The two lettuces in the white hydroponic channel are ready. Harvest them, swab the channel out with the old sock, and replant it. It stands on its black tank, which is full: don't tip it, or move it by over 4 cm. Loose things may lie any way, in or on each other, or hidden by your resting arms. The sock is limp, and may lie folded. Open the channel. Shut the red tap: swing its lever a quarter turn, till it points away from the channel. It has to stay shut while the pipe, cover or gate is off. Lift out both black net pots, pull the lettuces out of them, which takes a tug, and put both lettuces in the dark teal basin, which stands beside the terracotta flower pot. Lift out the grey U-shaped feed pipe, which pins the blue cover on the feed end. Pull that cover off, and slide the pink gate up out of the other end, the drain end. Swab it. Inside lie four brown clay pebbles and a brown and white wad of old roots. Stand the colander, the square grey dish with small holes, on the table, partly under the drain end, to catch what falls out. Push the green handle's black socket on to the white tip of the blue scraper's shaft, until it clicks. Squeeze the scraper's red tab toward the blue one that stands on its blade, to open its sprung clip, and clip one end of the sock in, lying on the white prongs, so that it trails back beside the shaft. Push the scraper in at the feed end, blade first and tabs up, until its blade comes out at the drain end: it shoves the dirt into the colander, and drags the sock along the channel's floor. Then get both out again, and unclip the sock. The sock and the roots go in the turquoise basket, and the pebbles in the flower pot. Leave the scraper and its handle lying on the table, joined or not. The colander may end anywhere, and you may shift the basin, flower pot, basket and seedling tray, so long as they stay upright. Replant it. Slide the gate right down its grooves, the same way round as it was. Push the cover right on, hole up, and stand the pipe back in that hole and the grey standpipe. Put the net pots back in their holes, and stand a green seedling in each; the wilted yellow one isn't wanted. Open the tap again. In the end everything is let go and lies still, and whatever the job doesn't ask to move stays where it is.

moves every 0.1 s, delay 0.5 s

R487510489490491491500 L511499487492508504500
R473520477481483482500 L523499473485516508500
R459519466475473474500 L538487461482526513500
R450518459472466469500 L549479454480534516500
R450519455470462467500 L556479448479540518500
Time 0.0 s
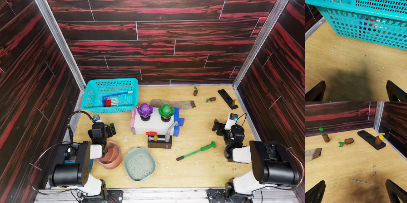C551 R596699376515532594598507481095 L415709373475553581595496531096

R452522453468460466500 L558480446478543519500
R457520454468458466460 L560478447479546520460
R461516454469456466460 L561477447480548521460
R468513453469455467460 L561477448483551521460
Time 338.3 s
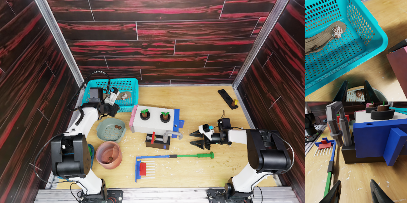C551 R541699348403524511513508599045 L438686385527575560590502457028

R501488505504500502500 L494510493501497500500
R500491503 L495498503503497501500
R500494500 L495497502503497500500
R500498500 L495499499
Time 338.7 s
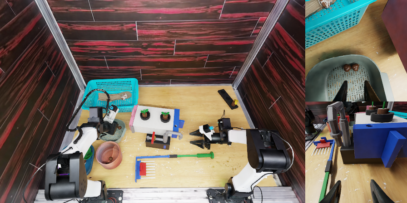C551 R542698349403522511513504599045 L437702366525579555591500459028

R500500499 L496500498
L496500498
L498501499
L498501499
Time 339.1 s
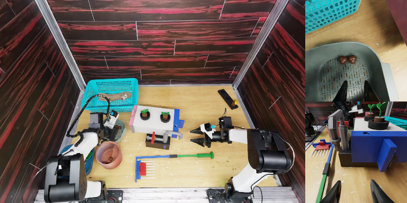C551 R542695350403519512512501599045 L437704365524579556591500459028

hold
hold
hold
hold
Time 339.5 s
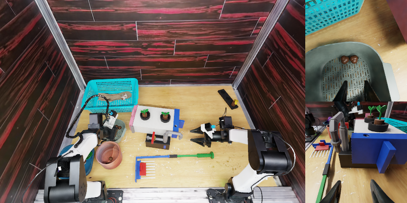C551 R542695350403519512512500599045 L436704365524579557592501461028

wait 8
L503503505499501497500
L505506510498502493500
L505512517498501490500
L506514523498501488500
L508512528500501490500
L510510531502501492500
L511510528503501494500
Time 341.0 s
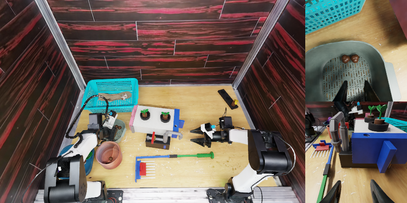C551 R542695350403519512512501599045 L436705365524579556592499462028

L512510524503501496500
L512508518502502497500
L513505514502503498500
L510501512502502498500
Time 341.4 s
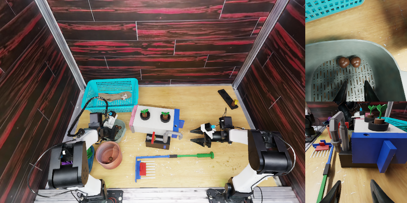C551 R542695350403519512513501599045 L436712368529580552592490463028

L508500510
L507500508
L507500507
L507500507
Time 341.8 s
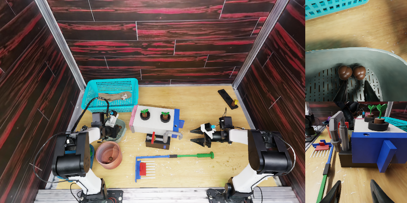C551 R542695350403520512513501599045 L437717372531580552593488464028

L507500507
L506500505500502499481
L504500502500502499481
L503500500500501499490
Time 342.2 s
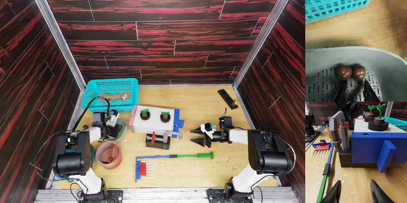C551 R542695350403520512513501599045 L437717373531579553593488464028

L502499500
hold
hold
L499494494497501500500
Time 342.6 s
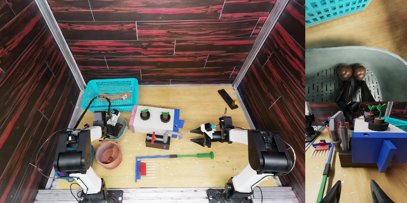C551 R542695350403520512513501599045 L438717375532579553592488463013

L498489488495501500500
L495478481493500500500
L492469474493500501500
L489461464490499504500
